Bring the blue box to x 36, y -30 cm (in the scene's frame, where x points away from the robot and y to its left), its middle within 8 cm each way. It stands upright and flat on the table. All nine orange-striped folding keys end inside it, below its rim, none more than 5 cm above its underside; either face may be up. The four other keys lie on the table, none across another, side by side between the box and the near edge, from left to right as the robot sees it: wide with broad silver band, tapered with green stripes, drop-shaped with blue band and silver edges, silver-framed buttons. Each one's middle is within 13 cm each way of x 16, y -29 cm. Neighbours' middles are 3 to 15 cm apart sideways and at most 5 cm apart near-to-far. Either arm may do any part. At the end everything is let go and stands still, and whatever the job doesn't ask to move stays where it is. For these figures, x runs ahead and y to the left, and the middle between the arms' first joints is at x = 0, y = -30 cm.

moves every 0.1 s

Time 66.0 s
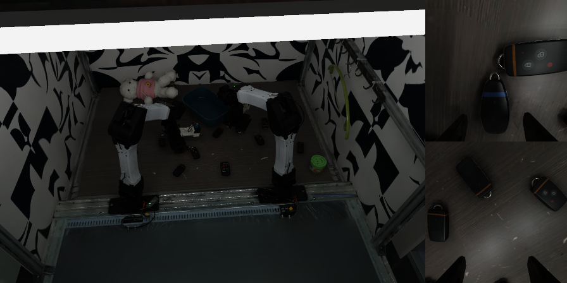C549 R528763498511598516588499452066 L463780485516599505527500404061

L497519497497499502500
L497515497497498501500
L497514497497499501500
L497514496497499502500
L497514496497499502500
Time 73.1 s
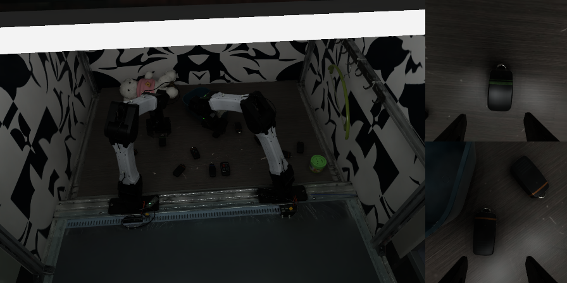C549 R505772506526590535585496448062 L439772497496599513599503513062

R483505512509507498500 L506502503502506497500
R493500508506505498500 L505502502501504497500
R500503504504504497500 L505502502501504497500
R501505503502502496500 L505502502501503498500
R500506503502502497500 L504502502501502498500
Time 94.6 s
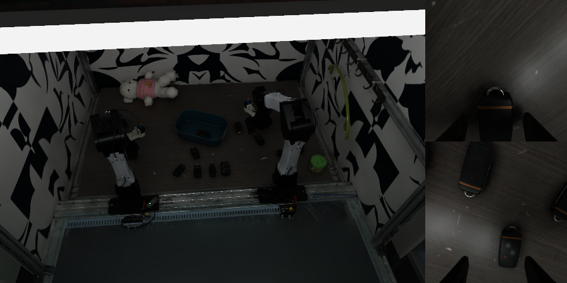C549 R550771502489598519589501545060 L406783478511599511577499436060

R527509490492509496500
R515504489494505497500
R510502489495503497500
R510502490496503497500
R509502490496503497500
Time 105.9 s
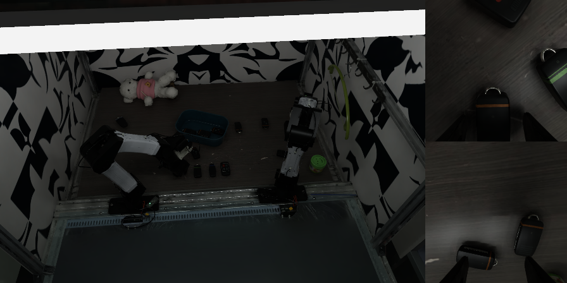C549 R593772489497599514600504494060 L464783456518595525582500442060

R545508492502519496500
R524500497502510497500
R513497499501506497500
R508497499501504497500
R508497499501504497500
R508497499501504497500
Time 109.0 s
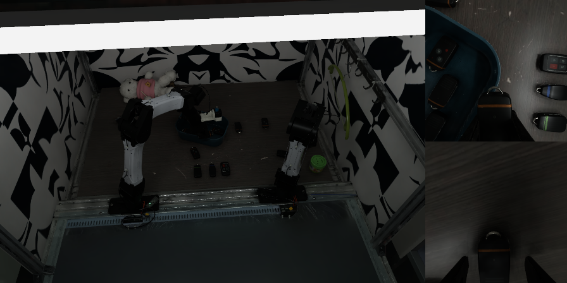C549 R602783489503599516598500480060 L495761491541591498512492401031

R497504499 L550511546506556488490
R498502500 L532531528506540490490
L520544516506527492490
L506542499501515495490
L503533497500509496490
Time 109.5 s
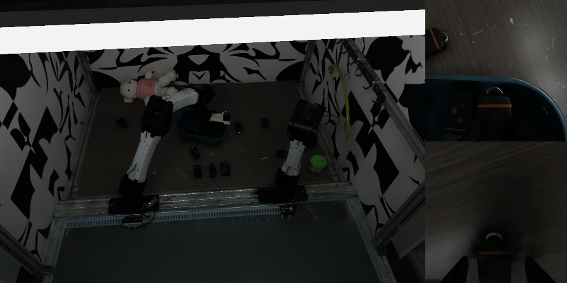C549 R602784489503599515598500479060 L504775501543589485472498404031

L504519498499505496490
L504510499499503496490
L504505500498502496490
L504505499498501497490
L503506498497501497490
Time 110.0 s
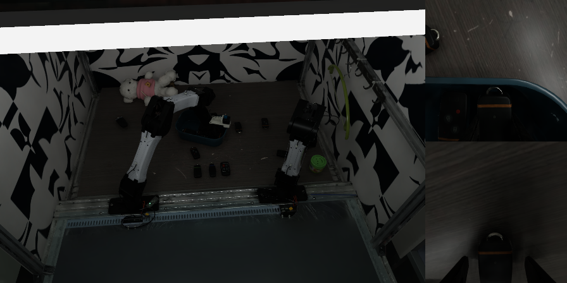C549 R602784489502599516598501479060 L505777501543589486469499405031

L503506497497501497490
L502506497497501497514
L502505497497501497513
L503504498497501497511
L503503498497501497500
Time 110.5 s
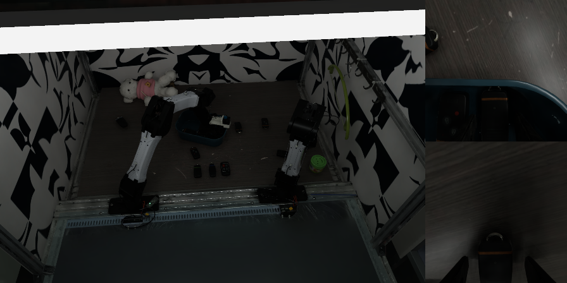C549 R602784489502599516598501479060 L505778501544588485469499405042

L502504498497501498500
L501503499
hold
hold
L500497501
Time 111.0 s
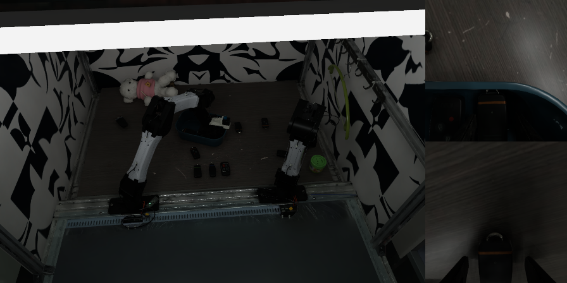C549 R602784489502599516598501479060 L505779500545587482469497405042

L500497501
L500498501
L500498501
hold
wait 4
R500500500500500500460 L498489498499500501500
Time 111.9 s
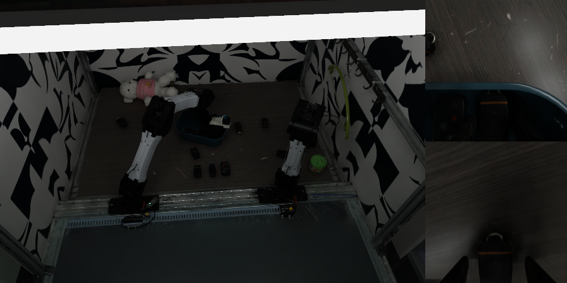C549 R602784489502599516598501479060 L505779501546587483468498405042

R500500500500499500460 L496479495498500502500
R500499500500499500460 L494458496500494503500
R500500500500500500470 L492442496502489503500
R497488495497500501470 L483441496507471504500
R495476489495500502470 L477441497512456504500
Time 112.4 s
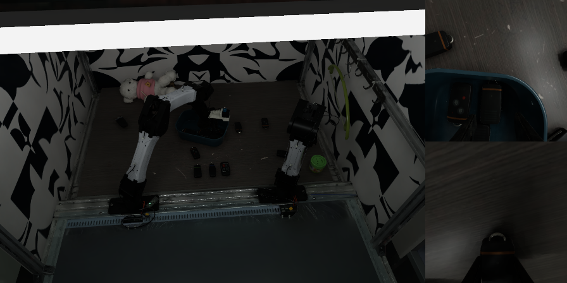C549 R602783488501599514598502479031 L502766499544589489482497402042

R486452492496497502490 L464460486509441508500
R479430499499493500490 L462479481506433509500
R459427516506486498490 L460495476502428510500
R440437525510480497490 L456501474499425510500
R423464525509476499490 L455498474498424508506
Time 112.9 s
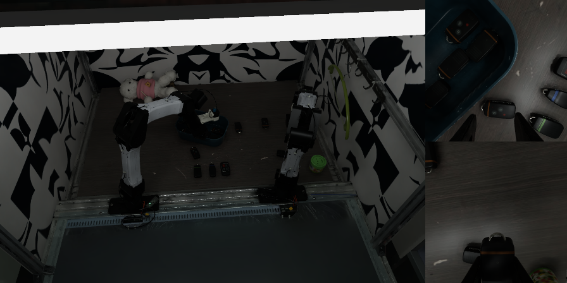C549 R587762494500598519600501498031 L487760485525595517553501415043

R417481525509475500490 L453495472498423507507
R417487527510476501490 L453495469497423506506
R417487531512477502490 L452496465495423505500
R417487535512477503490 L455500467495425503500
R415488538512476504490 L457503468496428501500
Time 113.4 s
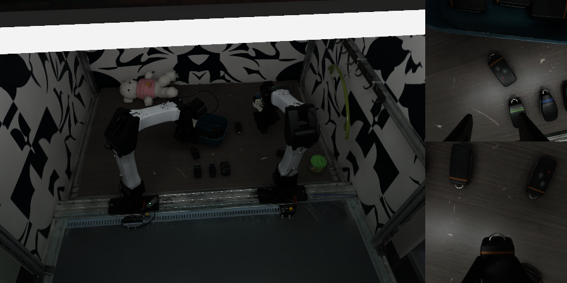C549 R552761501489597522593502537031 L474759473502598519599501486050

R413487537512476505490 L466506476498442500500
R411487536512475506490 L474507483500455500500
R410486534511474508490 L483504491503471501500
R410486533510473508490 L488501496504483502500
R408486532510471509490 L490498498504491502500
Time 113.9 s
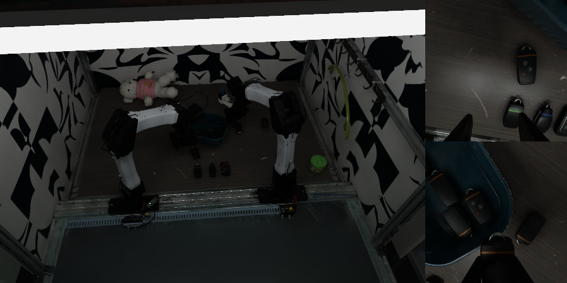C549 R517762511476595522574503567031 L468762468496599514596499529050

R407486531510470509490 L491497498504495503500
R405495531510469510490 L491498498504497503500
R404504530509469511490 L491498498504497503500
R412522528508470510490 L492498499503498503500
R418535525508472509490 L495498501502499502500
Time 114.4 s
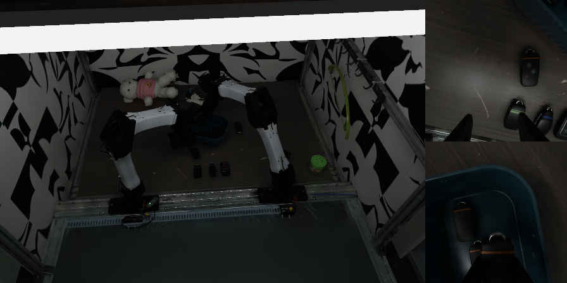C549 R484766521461591517548504588031 L467761468495598517594499533050

R443533518507479507490 L497500500
R462523513507485506490
R479503509506491505490
R484489510507495506490
R486487510506496505490
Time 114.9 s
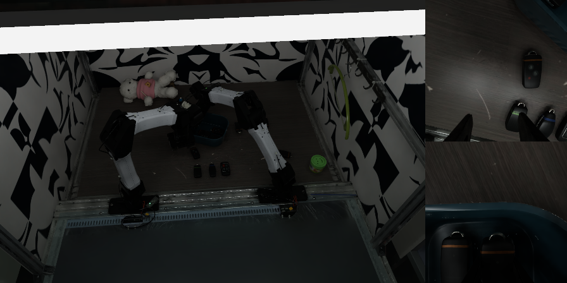C549 R473780523457590511533504594031 L466761468493598518594501533050

R489492507505497504490
R490492506504497504490
R491493505504498504490
R491493505503498504514
R491493505503498504512
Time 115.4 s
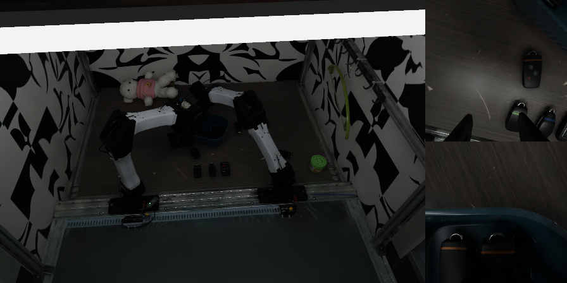C549 R472779524456589512532503595037 L466761468493598518594501533050

R491494504503498503511
R492494504503498503500
R493494504503498503500
R494495503502498502500
R495497502
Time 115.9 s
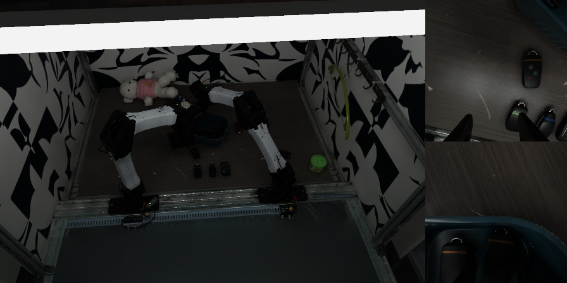C549 R470778525454588513531502595042 L466761468493598518594501533050

R497498501
R500502498
R501505497
R501504498
R502504498
R502503499
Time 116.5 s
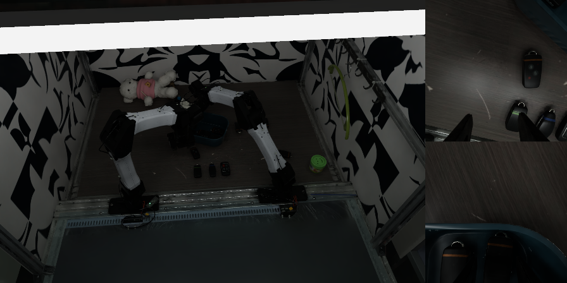C549 R469777526453587513530501595042 L466761468493598518594501533050

R502502499
R502501499
R502501499
R502501499
R502501499
R502501499
R502501499
R501501499
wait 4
R503490497499501499500 L507506509503500500500
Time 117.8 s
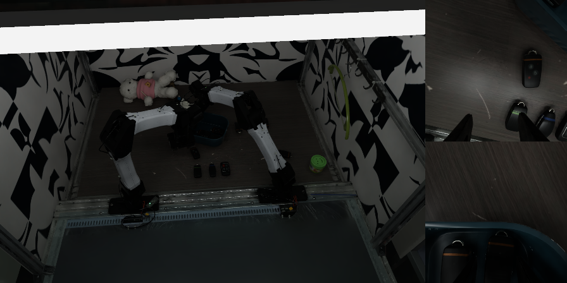C549 R470778525454588513530502595042 L466761468493598517594501533050

R506480494497501497500 L515511518507499500500
R513457498499504498500 L529524532511497502510
R517434506503508500500 L539536544514495505510
R540436513506518501500 L537531541512495504506
R561441517508527500500 L531518534511495502500
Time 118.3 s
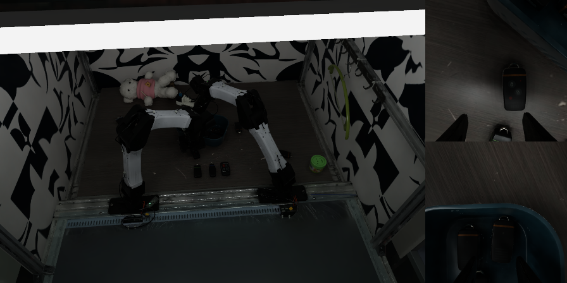C549 R473771523458590511533504594042 L474772474488597522594504533060

R585455518506535499500 L519502524509495499500
R594469520505540498500 L511498517507496499500
R595482517503541497509 L505500512505497500500
R593486513502540497509 L503502509504497501500
R590484514503540498511 L503502509503498501500
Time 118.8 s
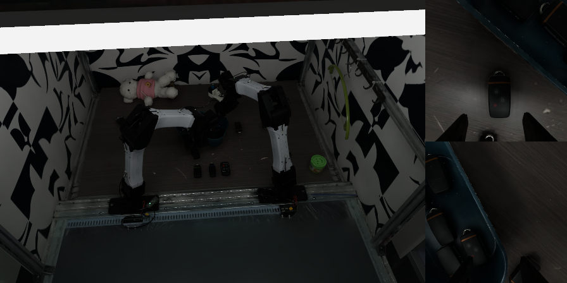C549 R513765525475594524573502568052 L478772478488595528594501535060

R589481515504540499507 L503502509503498501500
R590488518506540500507 L503502507503498500500
R590498518506539500500 L502501505
R589514514504538499500 L501500503
R586523512502537499500
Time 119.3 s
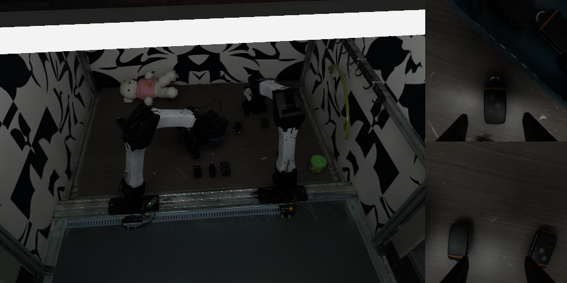C549 R545768527489595529595502530060 L479772480487595530593501537060

R566515509502529499500
R548505508503522499500
R525498509504513499500
R511497506503507499500
R506497505503504498500
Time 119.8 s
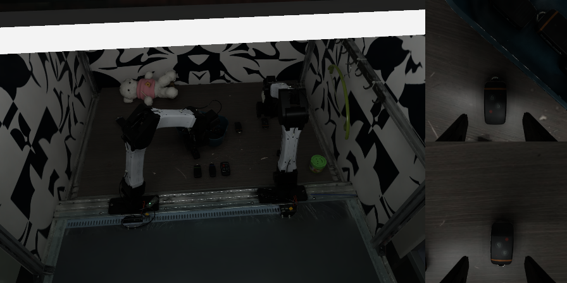C549 R563773528497595530600502504060 L479772480487594530593501537060

R505497505503503498500
R505497505503503498500
R506497505503503498500
R504497504502503499500
R503498503
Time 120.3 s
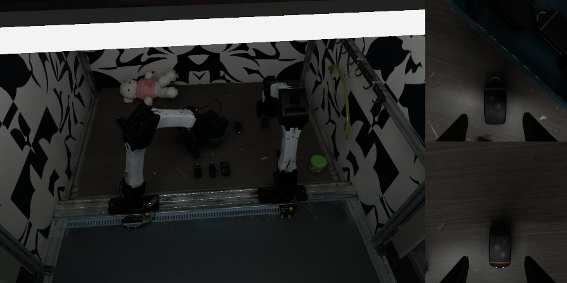C549 R564773529498595531600501503060 L479772480487594530593501537060

R502498501
R501498501
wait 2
L502506503500501499500
L504513505501502499500
L504522505
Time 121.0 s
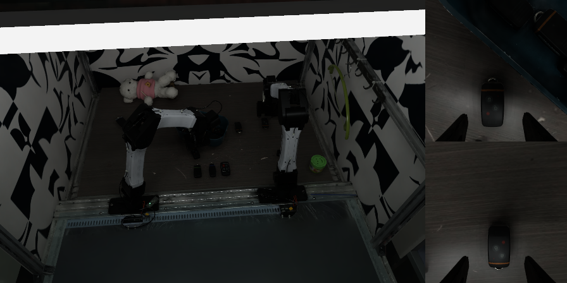C549 R564773529499595531600501501060 L480774481488594531593500537060

L502530502
L497529499499501501500
L495524497498501501500
L496513498
L498506499
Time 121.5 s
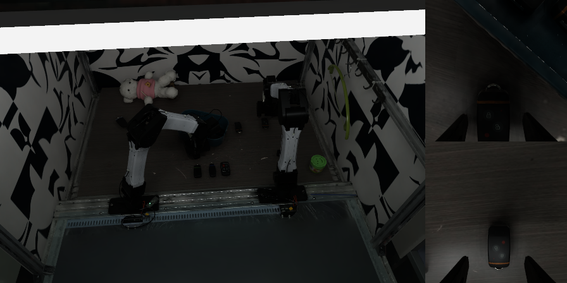C549 R564773529499595531600501501060 L479782480487595530593501537060

L498504499
L498503498
L497503498
L497503498
L498502498
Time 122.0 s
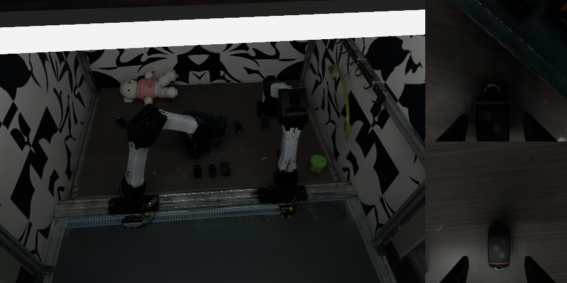C549 R564773529499595531600501501060 L479783480487595530593501536060

L498501499
hold
hold
hold
hold
hold
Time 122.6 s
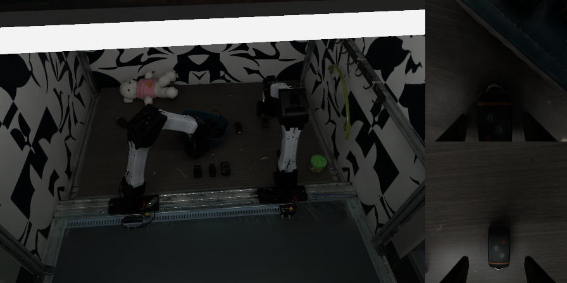C549 R564773529499595531600501501060 L479783480487595529593502536060

R501505504502500499500 L500499500500500500460
R503510507503501500500 L500499500500500500460
R502520507503501500500 L500499501500500500460
R502530505 L501499501501500500470
R502533501499500500500 L497488498499500502470
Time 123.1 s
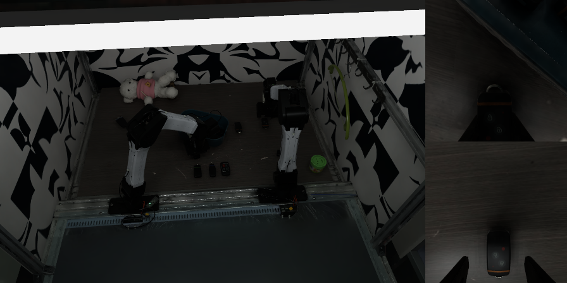C549 R564775530499594534600501501060 L479783480487595529593501536031

R501533498497500499500 L494477495498500503470
R502526498 L492454495497500504490
R501518499 L493432496498500503490
R501514500 L499420515501508498490
R501513499 L501419531502515495490
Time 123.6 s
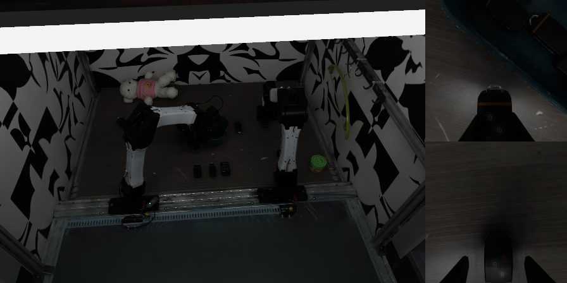C549 R564780530499594534600501501060 L479766483488595529594502533031

R501514499 L498445554502528495490
R501514498 L497469570502539495490
R501513498 L495502578503547498490
R501508498 L500524583505552500490
R500503499 L505542567505546501490
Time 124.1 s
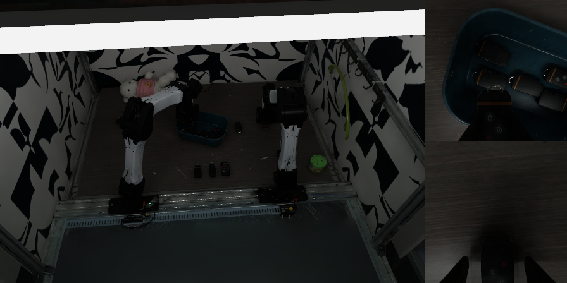C549 R564783529499595532600500501060 L473759508502595530600497500031

L508547551505538501490
L510534529505526500490
L510525513505516500490
L509514505503509499490
L508507505503505499490
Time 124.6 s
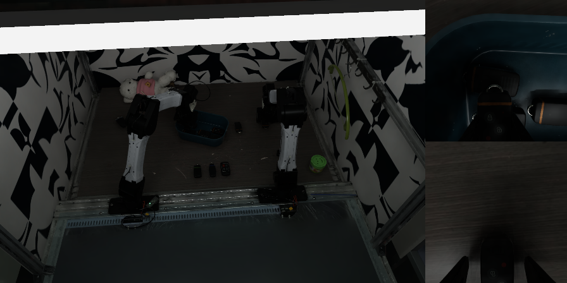C549 R565784529500595532600500501060 L471776517508596527596501471031

L508502507503503498490
L508502506503502498490
L507504504502502498490
L507504503
L507503503501501499519
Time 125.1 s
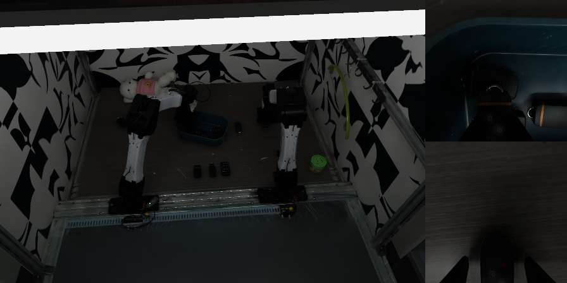C549 R565784529500595532600500501060 L471776518508596528595501469031

L507502503501501499519
L507502504502501499517
L506501504
L506500503
L504500501
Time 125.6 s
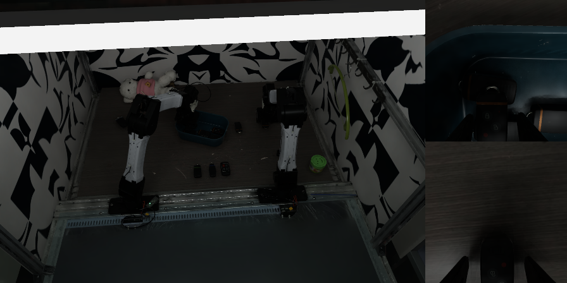C549 R565784529500595532600500501060 L472777519509595529595500469048

L503500500
hold
hold
hold
R500499500500500500460 L498489496498500500500
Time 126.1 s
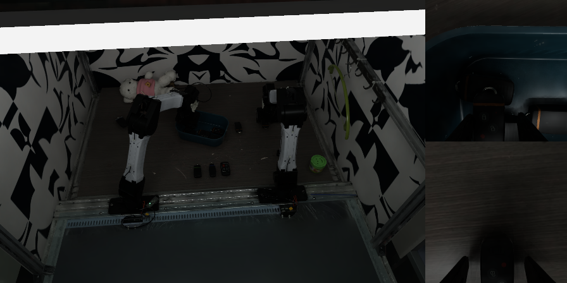C549 R565784529500595532600500501060 L473777519510595530595500469048

R500499500500500500460 L496480493496500501500
R500499500500500500460 L488460494496497501500
R500499500500500500470 L480444497498495501500
R501488495498500500470 L458449503500487500500
R501477490495500500470 L437458508502480500500
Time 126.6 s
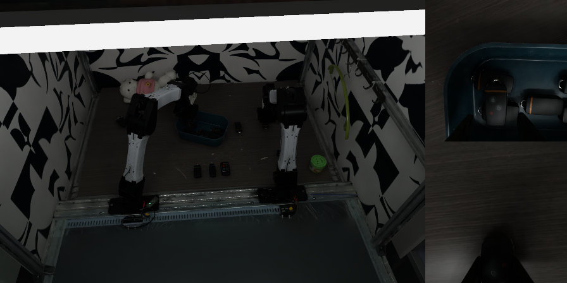C549 R565784528500595530600500501031 L469766520508596528596500473048

R490454491497495500490 L417472509502473500500
R479431497501490501490 L409482509501470500500
R452432503508478503490 L408490505500469501510
R426445503511467504490 L410492504500469501510
R407471495508458505490 L411491505501469501511
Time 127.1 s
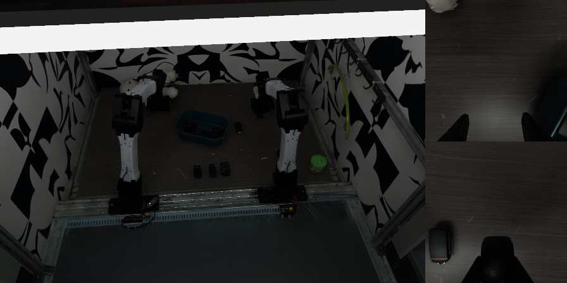C549 R555766528495594534599499516031 L438762526498595530600500506058

R401487491506455505490 L411489506502469501506
R403490491506454506490 L411499508503468501507
R403491493506453507490 L411509512503468501500
R403493495506453508490 L415526511501469501500
R402495494505452509490 L419537510500471501500
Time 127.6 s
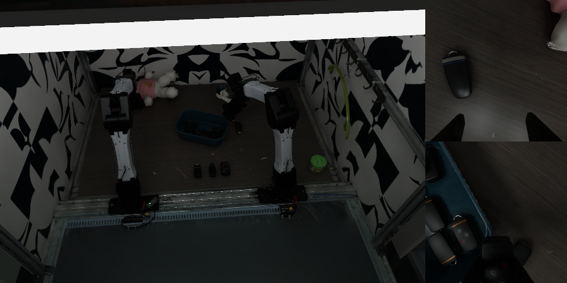C549 R514764522470592526569502572031 L399767530486595527588500547067

R407497497506455509490 L438527506500477500500
R412498499507458509490 L455512505501482501500
R437515501506470507490 L475496506503489501500
R458530502505480506490 L487491505503493502500
R480535500502489504490 L493493501501496501500
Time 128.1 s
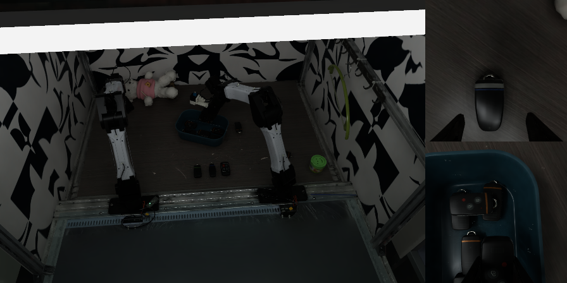C549 R488769521456588516534500594031 L386773532482595524579500561067

R490534500501493503490 L494496499500497501500
R493523500500496502490 L494497498500497501500
R493511501500497503490 L495498497500497501500
R492505502500497504490 L496499497
R493504501500498504490 L497499497
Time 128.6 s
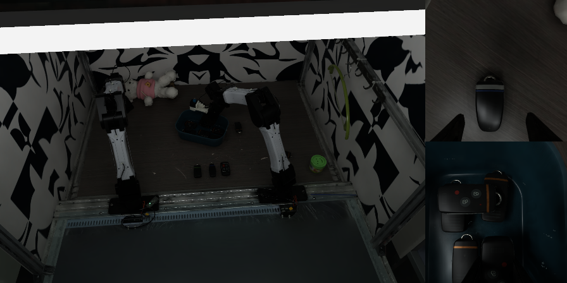C549 R488776520456589515532500595031 L386773532481595524578500562067

R493505500499498503490 L497499498
R493506499499498503490 L498499498
R494505500499498503514 L498499498
R494504500499498503512 L499499498
R494505499498498503511
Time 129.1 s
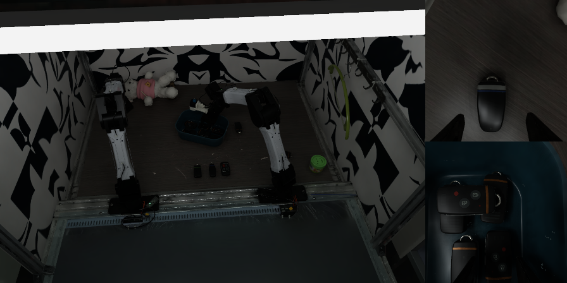C549 R488776520456588515531499595042 L385773532480595524578500563067

R494505499498498503500
R495505499498498502500
R497504499
R498501500
R498498501
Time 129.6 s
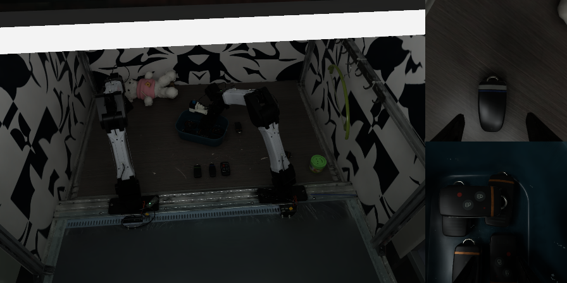C549 R487778520454588512530502595042 L385773532480595524577500563067

R499497502
R499497502
R499497502
R500497502
R500498502
hold
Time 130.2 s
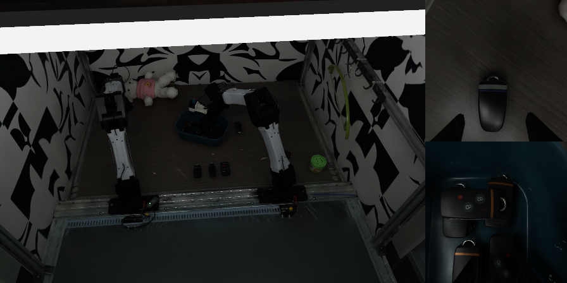C549 R487778520453587513529502596042 L385773532480595524577500563067

hold
hold
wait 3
R503491496498500498500 L497504504501502500500
R506481493497500497500 L494510507503504500500
R517462494497508494500 L495520507503504501500
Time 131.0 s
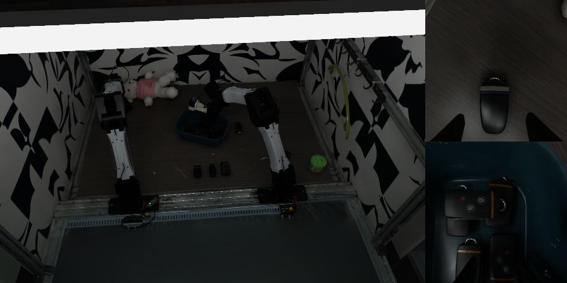C549 R487776520454588512529503596042 L384774532480595524578501563067

R527447495497515491500 L497529507502503500500
R552450499498533487500 L501527506501503500500
R573454504499549484500 L502525505500503499500
R591471499493562482508 L502522504
R600489493486569482508 L502520504
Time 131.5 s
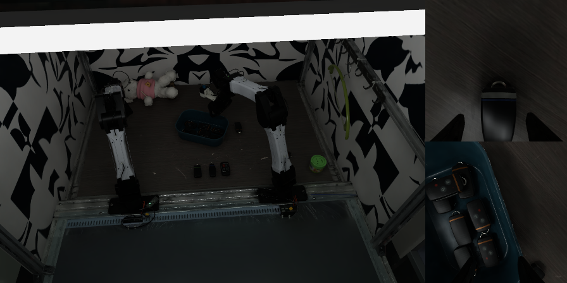C549 R505760522475594523567500574047 L383779531480595525578500562067

R592503492483567487505 L502517504
R582507494484564492500 L502517504
R556518497491548496500 L502517503
R535529499496534499500 L502518503
R519535493497519498500 L502515502
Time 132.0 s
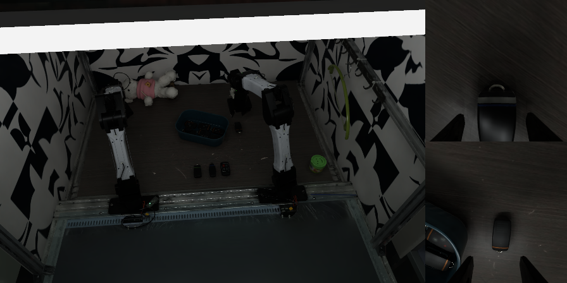C549 R529766522495599516598502521050 L384782531481595524579500561067

R510532491497511498500 L502509502
R506518497500506498500 L501502502
R504510499501504498500 L500498502
R504506499501503498500
R504506498500503497500
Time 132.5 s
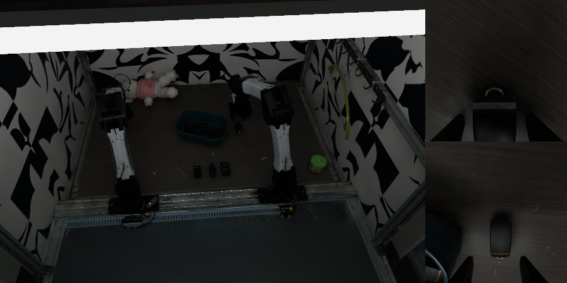C549 R529771522495599515599502516050 L384784532482595524580500560067

R505506496500503497500
R505506496499503497500
R505505496499502497500
R504502498
R503501498
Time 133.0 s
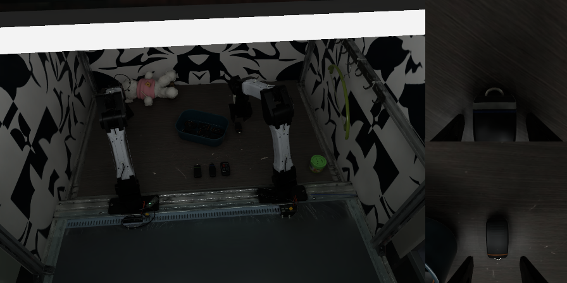C549 R531772521498599515599500513050 L384784532482595524580500560067

R502501499
hold
hold
hold
R499502503500499501500 L500499500500499501460
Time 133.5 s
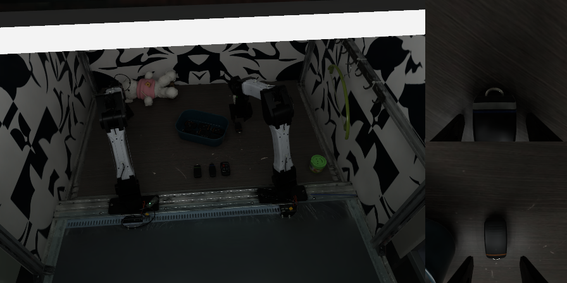C549 R531773521499599515599499513050 L384784532482595524580500560058

R497505507500498501500 L500499500500499501460
R496510508501498501500 L500499500500499501460
R495513509502498502500 L500499500500499501463
R494516510504498502500 L500489497499500500463
R495522507503498502500 L501478494498499500463
